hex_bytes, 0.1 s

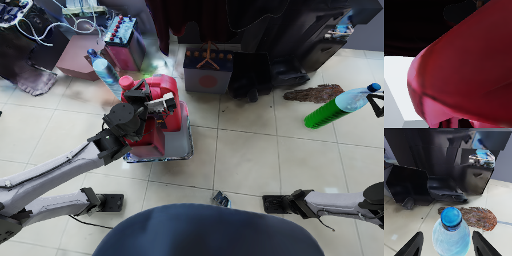R 623 437 293, -24 36 90, 97 2 25, 64. L -161 425 332, 7 5 100, 1 100 -5, 13. Camera 749, -1 93 37, 100 1 0

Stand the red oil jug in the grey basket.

80080080080080080050A8018328027E87FC81CFFF
